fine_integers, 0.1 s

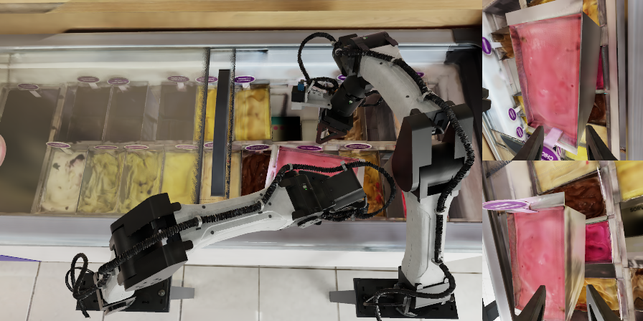R 366 -142 97, -32 38 -87, 89 -18 -41, 41. L 221 -112 102, 40 -18 -90, -88 18 -43, 41. Camera 1 3 891, 35 5 -94, 2 -100 -5
36557,-14154,9690,-20820,-15933,368,4051,22079,-11224,10230,-17870,22503,-5986,4120

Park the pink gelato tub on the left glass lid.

35527,-14192,9993,-20615,-15580,890,4036,22257,-11241,10145,-17925,22371,-6005,4100
